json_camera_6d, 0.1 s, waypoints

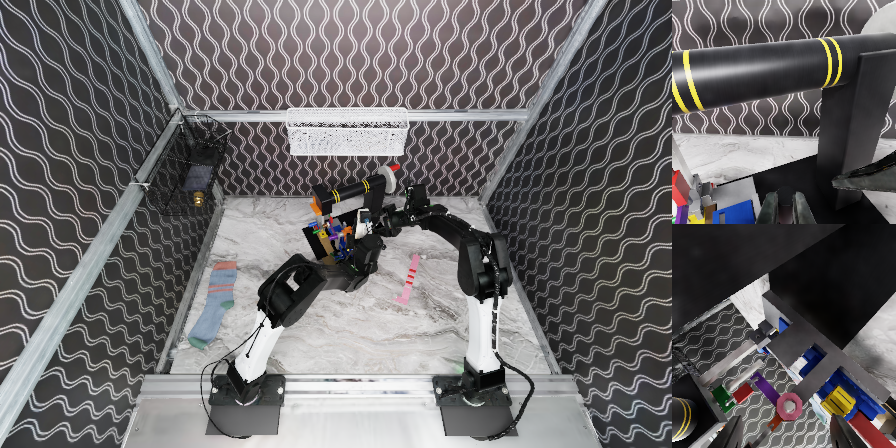R 129 -2 990, -81 13 57, 30 93 20, 52. L 74 -6 941, -10 -72 68, 99 -5 9, 10. Camera 900, 0 -63 -78
{"right": {"position": [0.129, -0.002, 0.990], "rotation": [0.510, -0.331, 0.794, 0.297, 0.934, 0.198], "gripper": 0.052}, "left": {"position": [0.074, -0.006, 0.941], "rotation": [0.033, -0.688, -0.725, 0.994, -0.052, 0.095], "gripper": 0.010}}

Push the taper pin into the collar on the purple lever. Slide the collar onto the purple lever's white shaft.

{"right": {"position": [0.129, -0.002, 0.990], "rotation": [0.512, -0.328, 0.794, 0.299, 0.934, 0.193], "gripper": 0.052}, "left": {"position": [0.074, -0.006, 0.941], "rotation": [0.031, -0.681, -0.732, 0.994, -0.056, 0.094], "gripper": 0.000}}
